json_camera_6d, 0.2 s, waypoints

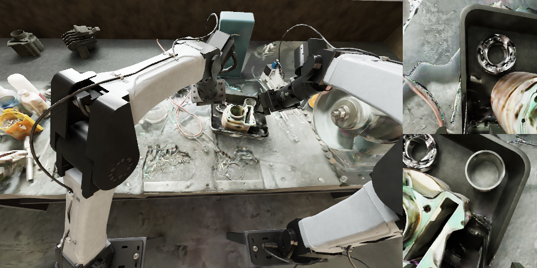R 218 -88 560, -27 19 95, 93 -22 30, 72. L 31 -113 570, 13 17 98, 99 -5 -13, 34. Camera 538, 3 -50 -86
{"right": {"position": [0.218, -0.088, 0.560], "rotation": [-0.265, -0.957, 0.119, 0.927, -0.218, 0.304], "gripper": 0.072}, "left": {"position": [0.031, -0.113, 0.570], "rotation": [-0.029, -0.984, 0.175, 0.991, -0.052, -0.126], "gripper": 0.034}}

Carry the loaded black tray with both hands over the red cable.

{"right": {"position": [0.240, -0.085, 0.557], "rotation": [0.011, -0.986, 0.166, 0.986, 0.038, 0.161], "gripper": 0.072}, "left": {"position": [0.033, -0.110, 0.573], "rotation": [-0.027, -0.984, 0.179, 0.992, -0.049, -0.119], "gripper": 0.034}}
